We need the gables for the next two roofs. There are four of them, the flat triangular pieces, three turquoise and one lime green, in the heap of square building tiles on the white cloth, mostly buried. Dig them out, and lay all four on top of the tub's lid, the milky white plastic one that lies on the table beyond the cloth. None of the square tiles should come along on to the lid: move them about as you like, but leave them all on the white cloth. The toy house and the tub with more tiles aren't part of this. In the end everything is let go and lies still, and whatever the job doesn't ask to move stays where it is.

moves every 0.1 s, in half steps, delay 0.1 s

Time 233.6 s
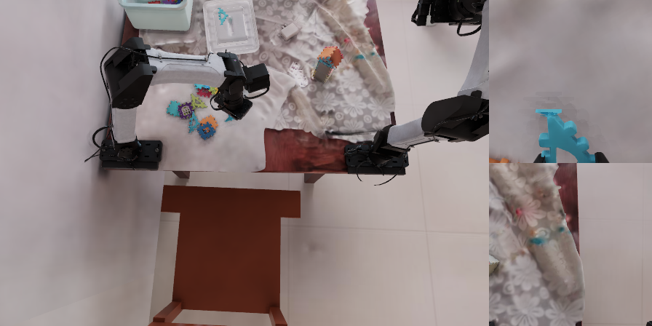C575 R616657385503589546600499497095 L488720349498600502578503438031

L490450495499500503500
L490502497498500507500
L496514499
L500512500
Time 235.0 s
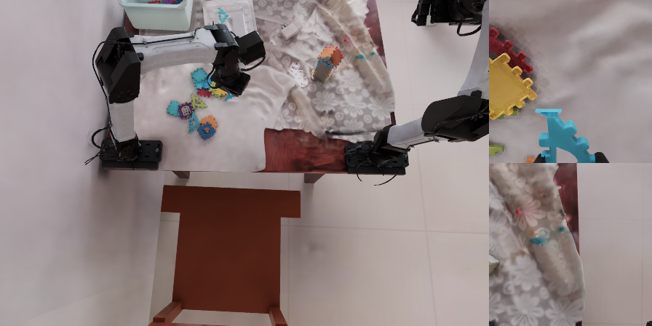C575 R616657385503589546600499497095 L487712370504599509588501453031

L526476684533470472500
L524474686533470472500
L522472687532470470500
L525470688531472468500
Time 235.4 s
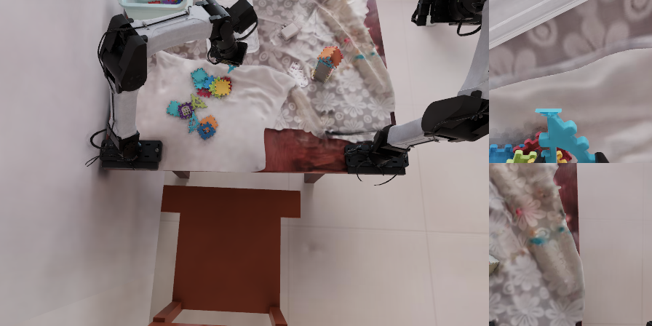C575 R616657385503589546600499497095 L488712393511597520595496469031

L523470689531470468500
L522468687531470466500
L524466686530470464500
L523466683527470461500
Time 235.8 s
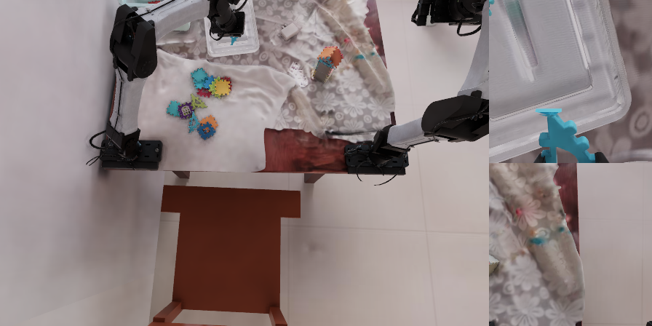C575 R616657385503589546600499497095 L489711421519592533598486484031

L523466683526470459500
L520486660522476465500
L518506638519482470500
L513540586511490482500
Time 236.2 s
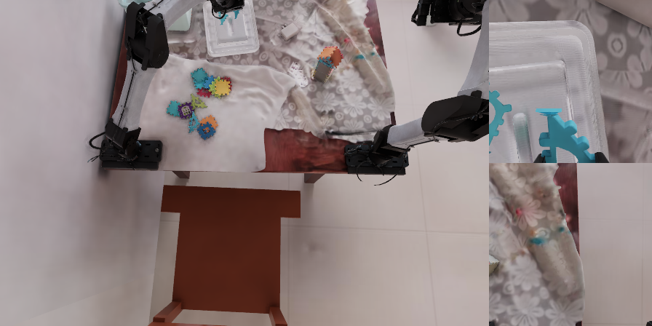C575 R616657385503589546600499497095 L490712450526584547596471499031

L511562551506496487500
L512552528506500492500
L512536523510500492500
L511514526512500492514
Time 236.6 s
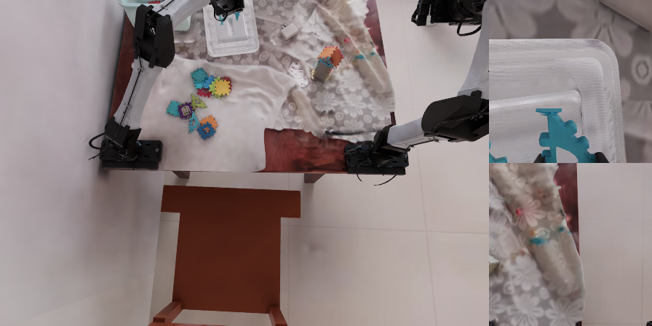C575 R616657385503589546600499497095 L490723453527585545595469501031

L508504523510500492512
L507496519509500495507
L507490519509500495500
L505492520507500495500
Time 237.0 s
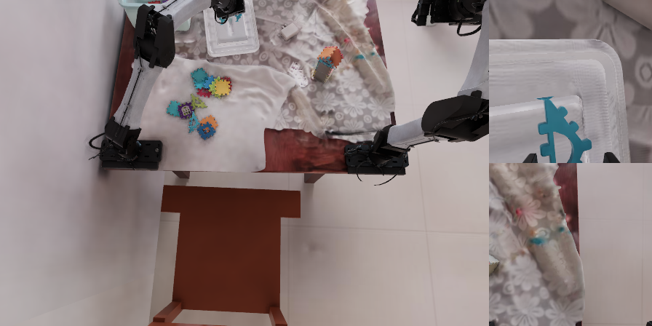C575 R616657385503589546600499497095 L491725453528584546595468500042

L504492518507500495500
L504492518507500495500
L505490520509500495500
L505490520509500495500
L505490520509500495500
L504492518507500495500
L504492518507500495500
L501492516507498495500
L501492516507498495500
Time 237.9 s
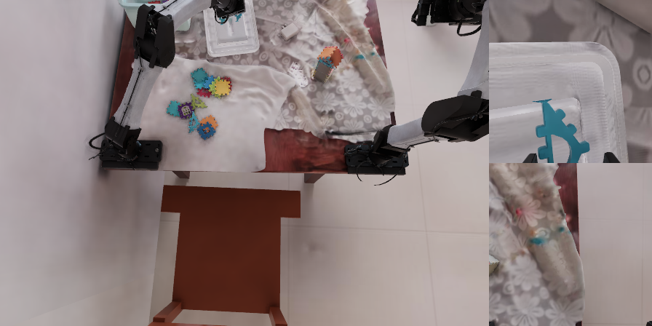C575 R616657385503589546600499497095 L491725454529583547594467500042

L501494515505498496500
L500494513
L500494513
L500494513
L500494513
L500494513
L500494513
L500494513
L501494510
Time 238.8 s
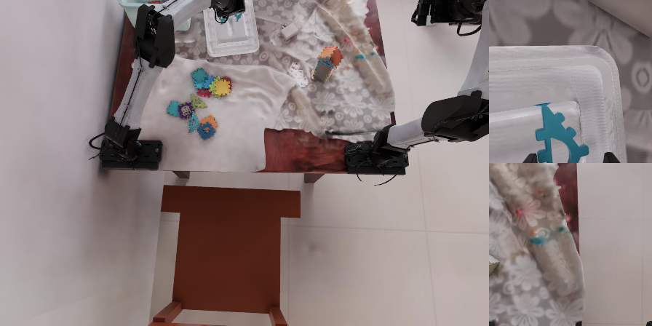C575 R616657385503589546600499497095 L491725455529583548594467500042

L503494508
L504492505
L503494503
L503494503
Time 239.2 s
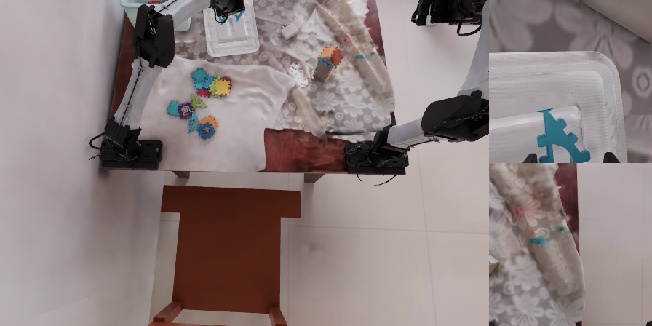C575 R616657385503589546600499497095 L491725455529582548594466501042

L503494503
L503494503
L503494503
L503492503
L503492503
L505492502
L503452501505498496500
L503410501506494492500
L497386486502488489495
L495366472501482485495
L488384428493478486494
L483408390486476490494
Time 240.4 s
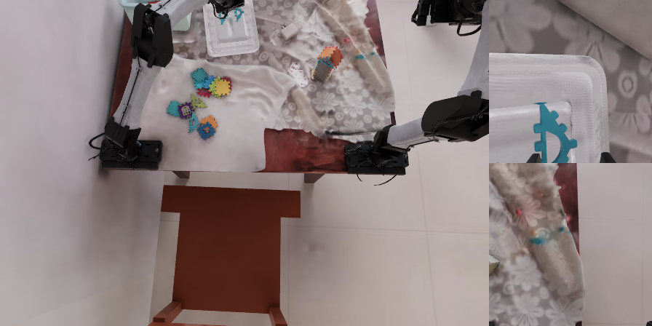C575 R616657385503589546600499497095 L490715453530582549592462509037

L473448349474474498494
L478474328469474502494
L473490317464472506494
L466494317465468508494
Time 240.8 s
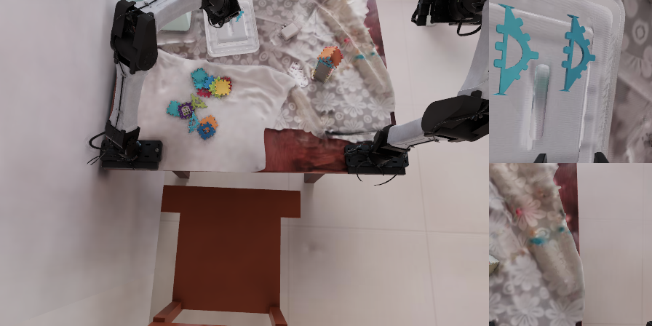C575 R616657385503589546600499497095 L486712431525589539591464523029

L459490321467466509494
L456490323468464511494
L453490322469464513494
L452494320467462516494
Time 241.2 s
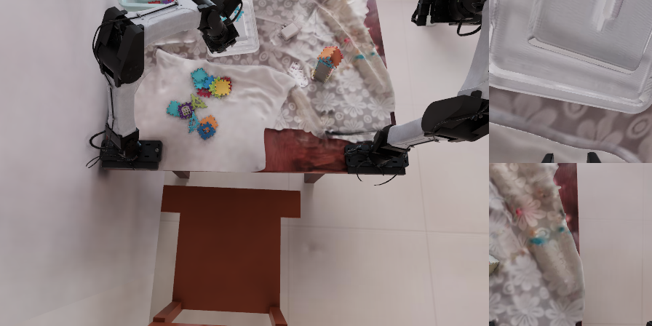C575 R616657385503589546600499497095 L482714400515596523587476543020

L447498317467462520494
L445502316467462522494
L442506321467462522494
L442508325468462524495
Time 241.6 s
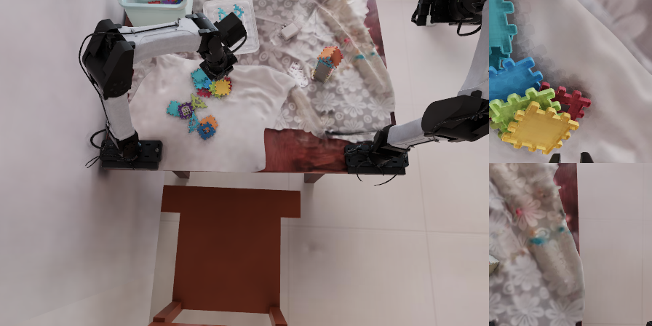C575 R616657385503589546600499497095 L478717373505599509581490558012

L458540373476468517495
L471572417484476514495
L480576456491484510495
L489566481496490506500
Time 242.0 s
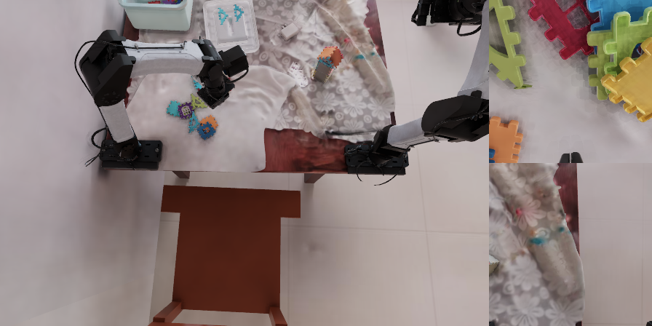C575 R616657385503589546600499497095 L475726357498600499574502568000

L494544487
L492526488
L474504486500500500500
L459494485501500497500
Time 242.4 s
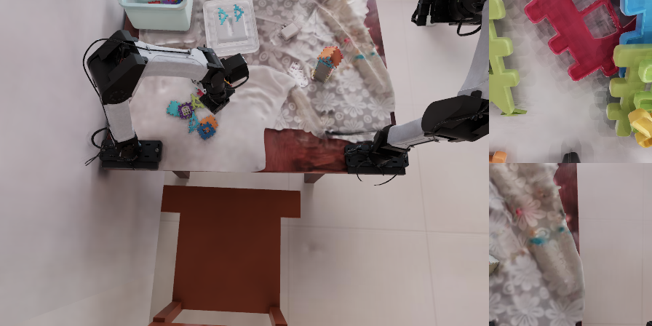C575 R616657385503589546600499497095 L475730357499600499572501570000

L431496479
L407496477
L393498484496502508500
L389498492497504510500
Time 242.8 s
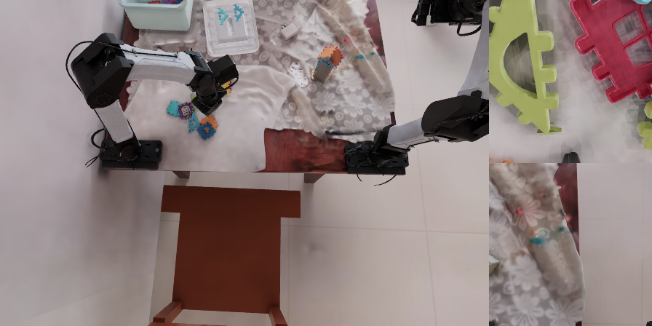C575 R616657385503589546600499497095 L466730356503600501570497571000

L394498499498506507500
L392498501499508509500
L398488493496508512500
L406480484493510515500
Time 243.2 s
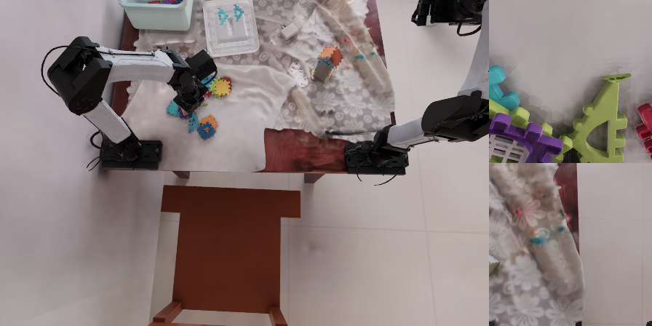C575 R616657385503589546600499497095 L453730359503600501569497573000

L437438484494510513500
L466402486497510510500
L510414499495504510540
L539442510492498513540
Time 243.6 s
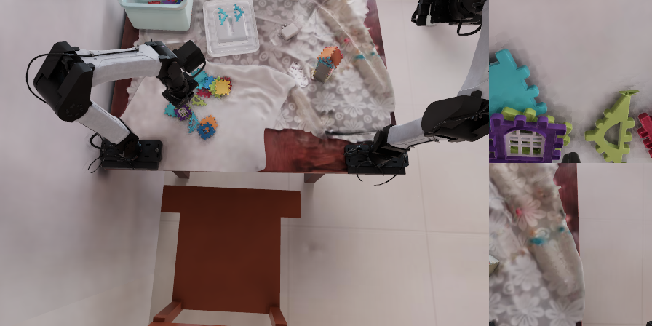C575 R616657385503589546600499497095 L449722361503600502570497572008

L527500499489496517537
L508536487489496517515
L487528481494496513508
L486512484498498507500
